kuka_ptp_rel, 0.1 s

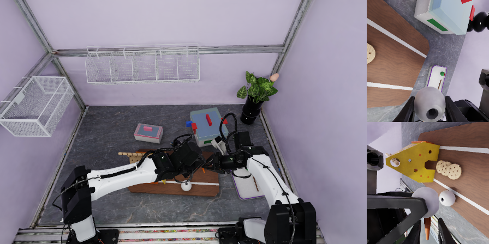R joints 3 73 52 -52 -54 7, 236 -155 161, 13 82 -55, 12 -57 -82, 23. L joints -63 105 85 -25 -12 -90, 258 -132 162, 48 -52 -71, 33 -64 70, 37. Camera -118 -63 881, 64 -1 -77, -2 -100 -1

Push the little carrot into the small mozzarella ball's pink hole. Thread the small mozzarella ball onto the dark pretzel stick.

R: PTP_REL {A1 -0.01, A2 0.07, A3 0.11, A4 -0.09, A5 0.00, A6 -0.10}
R: GRIP(23.8)
L: PTP_REL {A1 -0.01, A2 0.00, A3 0.06, A4 -0.06, A5 -0.04, A6 -0.02}
L: GRIP(0.0)
